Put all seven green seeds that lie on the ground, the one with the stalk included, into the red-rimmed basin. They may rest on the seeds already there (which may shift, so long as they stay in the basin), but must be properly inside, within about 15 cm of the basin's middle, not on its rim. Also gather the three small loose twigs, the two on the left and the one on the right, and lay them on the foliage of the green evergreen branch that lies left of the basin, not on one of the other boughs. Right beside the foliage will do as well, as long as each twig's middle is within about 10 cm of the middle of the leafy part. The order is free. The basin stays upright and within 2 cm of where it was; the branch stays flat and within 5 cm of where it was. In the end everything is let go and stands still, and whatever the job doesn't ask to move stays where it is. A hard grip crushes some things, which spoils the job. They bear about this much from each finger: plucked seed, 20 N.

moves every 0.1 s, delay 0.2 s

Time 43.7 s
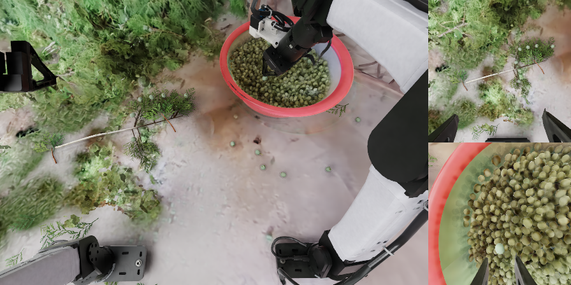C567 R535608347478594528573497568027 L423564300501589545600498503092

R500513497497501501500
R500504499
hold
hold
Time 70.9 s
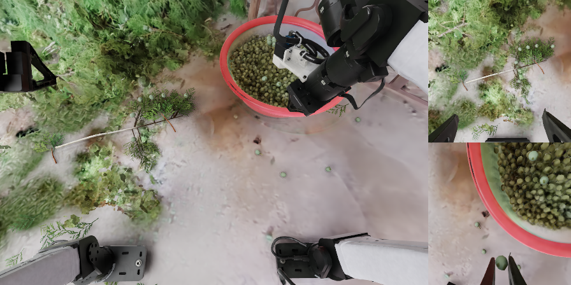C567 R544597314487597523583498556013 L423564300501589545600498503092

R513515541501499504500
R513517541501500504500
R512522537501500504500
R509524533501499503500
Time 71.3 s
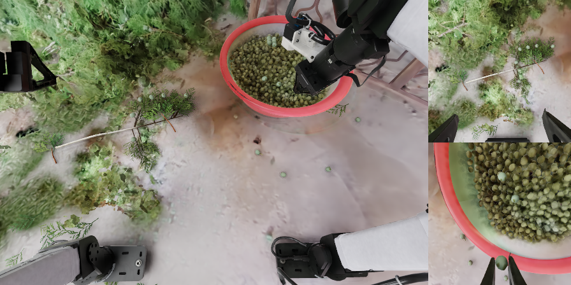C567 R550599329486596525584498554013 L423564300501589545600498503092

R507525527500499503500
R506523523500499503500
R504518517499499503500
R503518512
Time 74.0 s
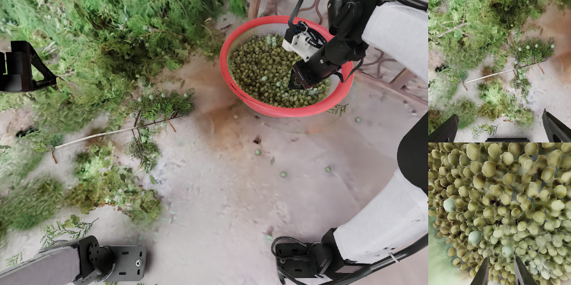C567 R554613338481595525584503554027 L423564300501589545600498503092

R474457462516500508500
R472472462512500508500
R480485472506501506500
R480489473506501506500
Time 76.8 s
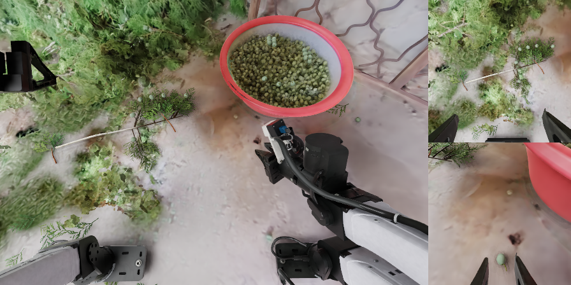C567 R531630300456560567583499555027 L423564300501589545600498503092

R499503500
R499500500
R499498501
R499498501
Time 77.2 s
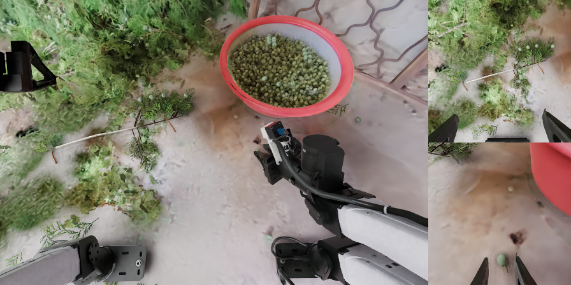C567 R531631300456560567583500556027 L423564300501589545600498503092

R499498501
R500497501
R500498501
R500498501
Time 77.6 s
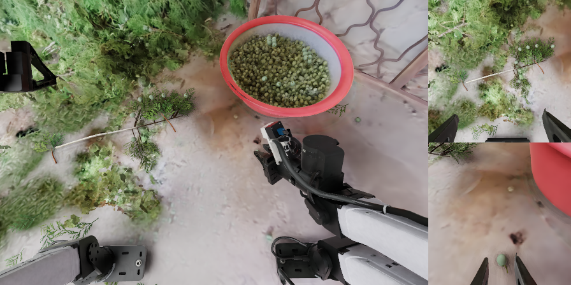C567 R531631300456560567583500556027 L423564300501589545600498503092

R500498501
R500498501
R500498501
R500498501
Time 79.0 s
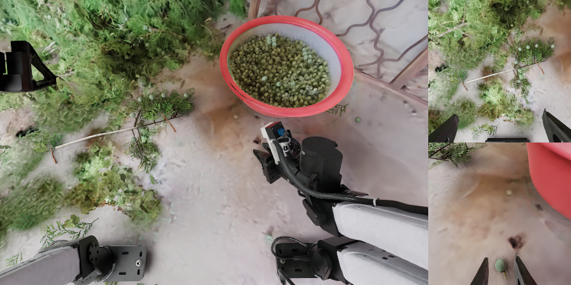C567 R530634301455557569584500555027 L423564300501589545600498503092

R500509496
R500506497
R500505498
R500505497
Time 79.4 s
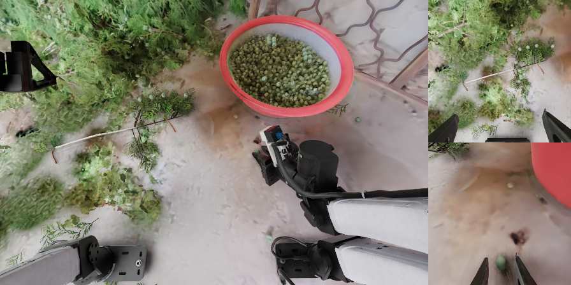C567 R530636300455558568584500555027 L423564300501589545600498503092

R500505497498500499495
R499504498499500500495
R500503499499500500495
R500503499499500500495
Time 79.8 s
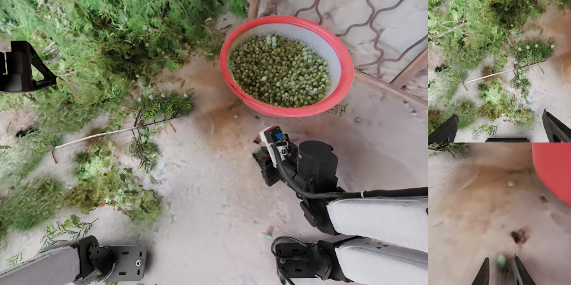C567 R530637300455558568584500555022 L423564300501589545600498503092

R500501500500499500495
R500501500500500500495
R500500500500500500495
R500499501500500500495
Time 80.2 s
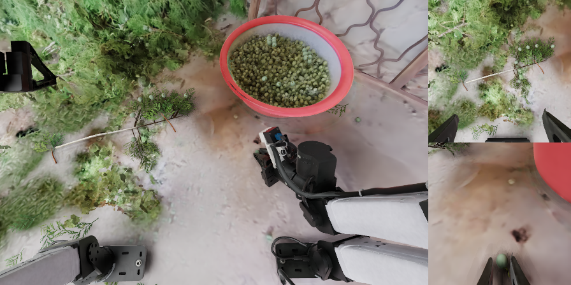C567 R530637300456559567584501555016 L423564300501589545600498503092

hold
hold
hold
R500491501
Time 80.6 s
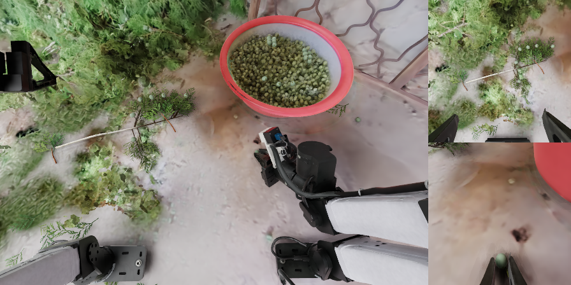C567 R530637299456559567584501555014 L423564300501589545600498503092

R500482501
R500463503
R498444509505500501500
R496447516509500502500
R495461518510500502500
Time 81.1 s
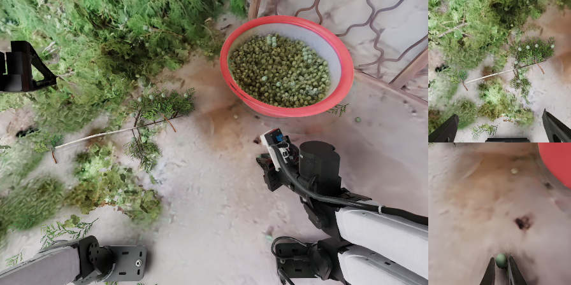C567 R531630296457564564584502555014 L423564300501589545600498503092

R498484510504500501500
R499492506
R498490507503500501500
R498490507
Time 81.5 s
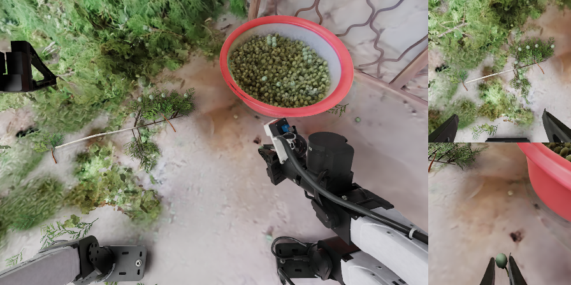C567 R531626298456561566584501555014 L423564300501589545600498503092

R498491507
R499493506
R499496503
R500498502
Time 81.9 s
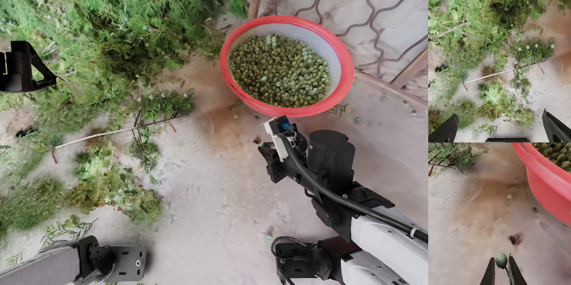C567 R530624299456559567584501555014 L423564300501589545600498503092

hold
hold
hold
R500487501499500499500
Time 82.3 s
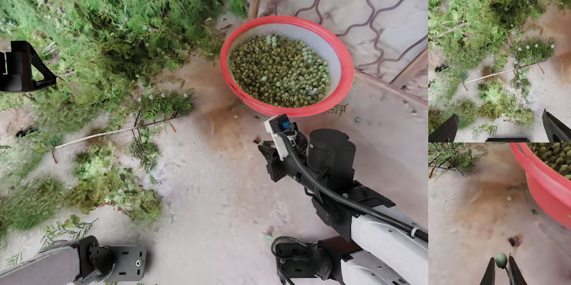C567 R530623300456559567584500555014 L423564300501589545600498503092

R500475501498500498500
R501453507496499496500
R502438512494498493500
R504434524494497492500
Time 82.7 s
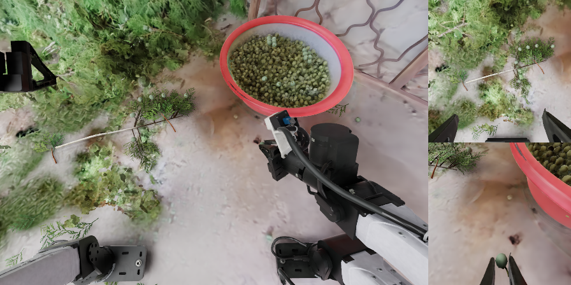C567 R530615299457567561584503555014 L423564300501589545600498503092

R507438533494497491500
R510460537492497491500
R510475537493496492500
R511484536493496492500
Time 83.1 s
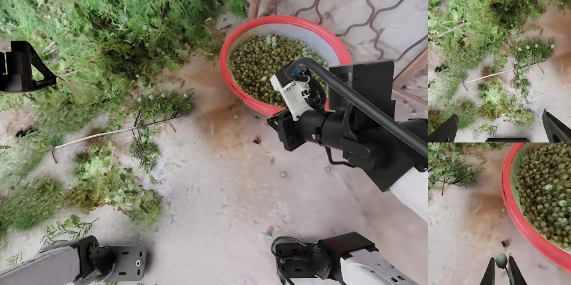C567 R532595311463576554583501555014 L423564300501589545600498503092

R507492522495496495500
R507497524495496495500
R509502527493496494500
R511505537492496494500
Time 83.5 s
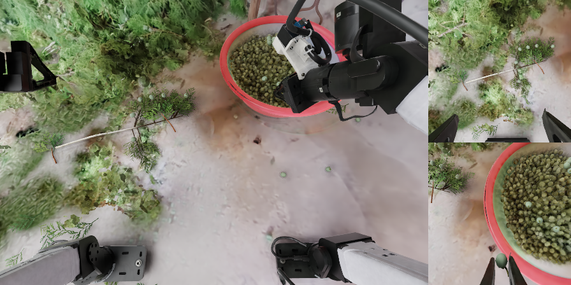C567 R535592321467582547582500557014 L423564300501589545600498503092

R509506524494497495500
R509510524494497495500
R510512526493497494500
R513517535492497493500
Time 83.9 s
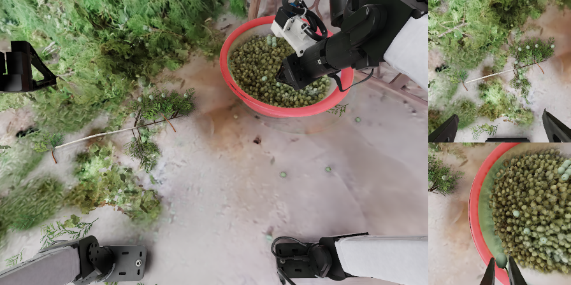C567 R537593332470586541581501558014 L423564300501589545600498503092

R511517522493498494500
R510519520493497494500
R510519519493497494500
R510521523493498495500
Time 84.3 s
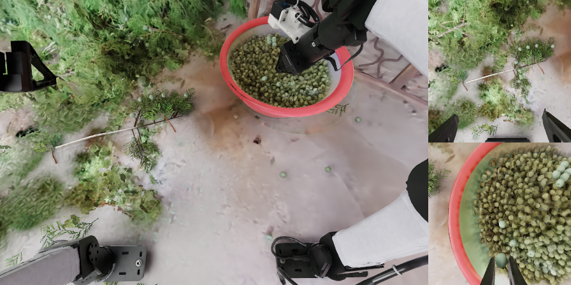C567 R539597340474590534581501559014 L423564300501589545600498503092

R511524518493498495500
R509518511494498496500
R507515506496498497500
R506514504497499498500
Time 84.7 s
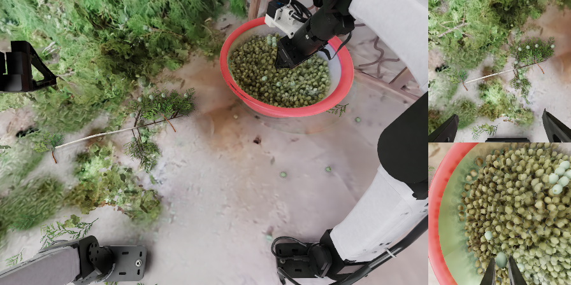C567 R541603348477593529580501560014 L423564300501589545600498503092

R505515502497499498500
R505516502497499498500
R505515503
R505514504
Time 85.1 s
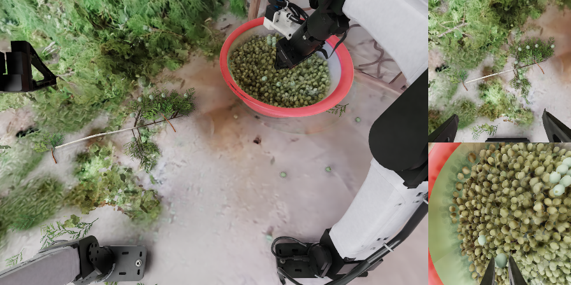C567 R542606349479594527580500561014 L423564300501589545600498503092

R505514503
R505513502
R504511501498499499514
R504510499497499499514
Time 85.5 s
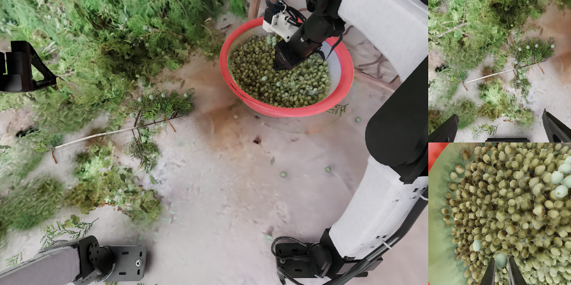C567 R542607351479594527579500561014 L423564300501589545600498503092

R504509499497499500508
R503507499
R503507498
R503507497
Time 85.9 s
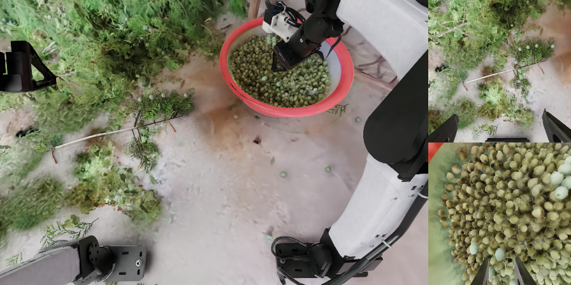C567 R543608351479594527579500561027 L423564300501589545600498503092

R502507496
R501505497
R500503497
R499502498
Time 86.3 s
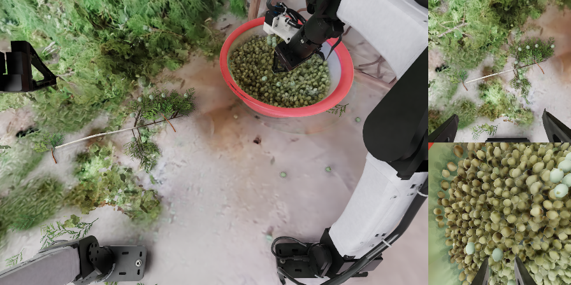C567 R543609351480594526579500561027 L423564300501589545600498503092

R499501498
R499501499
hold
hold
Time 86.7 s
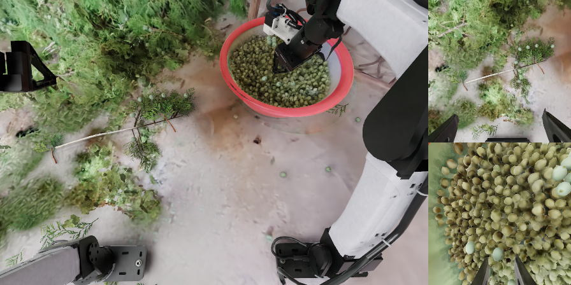C567 R543610351479595525579501561027 L423564300501589545600498503092

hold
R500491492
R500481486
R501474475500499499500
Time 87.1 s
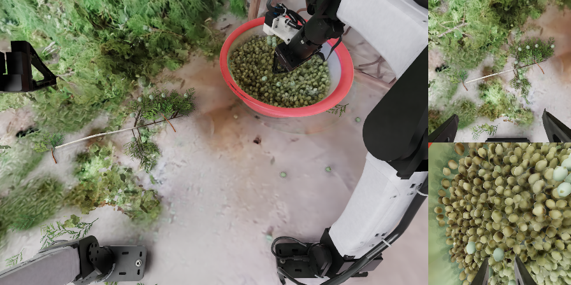C567 R543610349479595523579502561027 L423564300501589545600498503092

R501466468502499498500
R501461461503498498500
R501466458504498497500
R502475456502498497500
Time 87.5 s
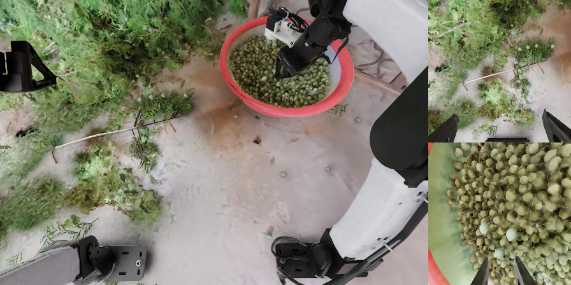C567 R544605341479596520579504562027 L423564300501589545600498503092

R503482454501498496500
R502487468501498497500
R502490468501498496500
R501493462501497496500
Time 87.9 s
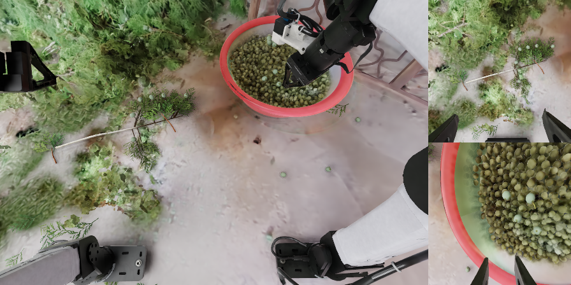C567 R545599328480596519578504562027 L423564300501589545600498503092

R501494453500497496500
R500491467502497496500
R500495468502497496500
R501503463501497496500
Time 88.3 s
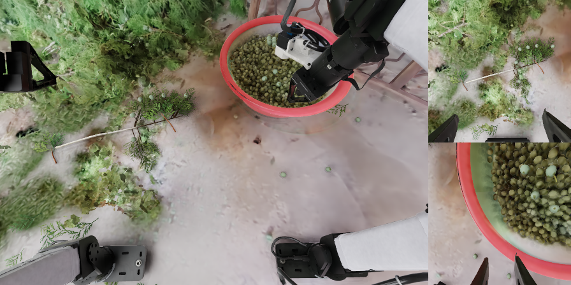C567 R545598317481597517577504564027 L423564300501589545600498503092

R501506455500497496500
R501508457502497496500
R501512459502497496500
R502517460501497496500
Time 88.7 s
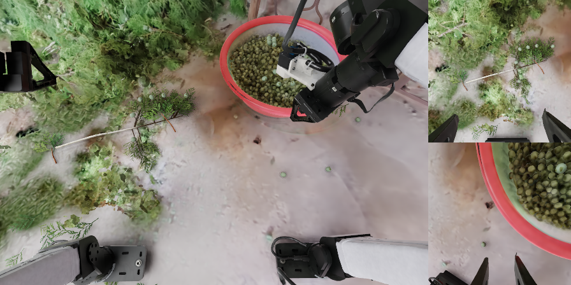C567 R546600304482597514576504565027 L423564300501589545600498503092

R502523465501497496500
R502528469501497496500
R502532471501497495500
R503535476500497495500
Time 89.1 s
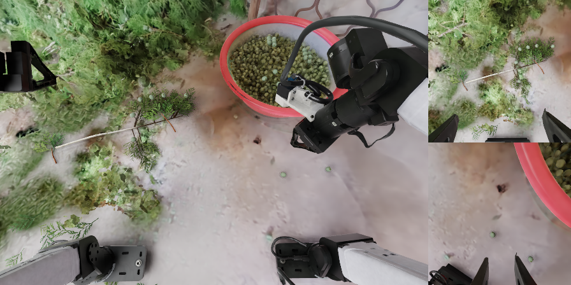C567 R546608292484598513575504567027 L423564300501589545600498503092

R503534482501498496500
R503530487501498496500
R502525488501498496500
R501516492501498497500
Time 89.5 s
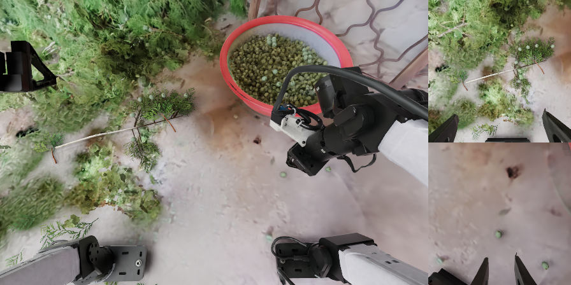C567 R546620286485598510573504568027 L423564300501589545600498503092

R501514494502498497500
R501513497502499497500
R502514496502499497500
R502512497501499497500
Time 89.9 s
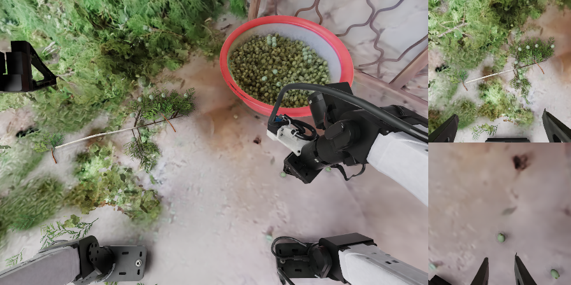C567 R546625284486599510573503569027 L423564300501589545600498503092

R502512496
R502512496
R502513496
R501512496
